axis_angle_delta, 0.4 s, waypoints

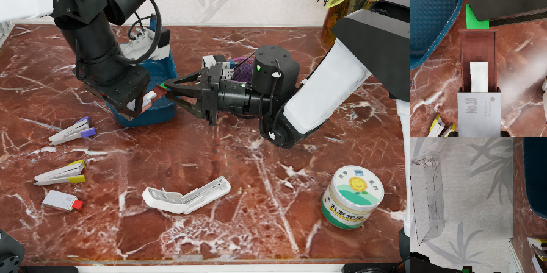R 315 69 141, 19 98 -1, -7 0 -100, 22. L 247 136 165, 17 -15 -97, -64 -77 0, 31. Camera -164 24 571, 65 -2 -76, -1 -100 2

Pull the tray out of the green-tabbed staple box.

right position: -0.5 -2.5 0.5; rotation: 0.91 -0.42 -0.02 1.5; gripper: 2.2
left position: -0.2 0.0 -0.2; rotation: 0.45 -0.87 0.20 0.3; gripper: 2.8
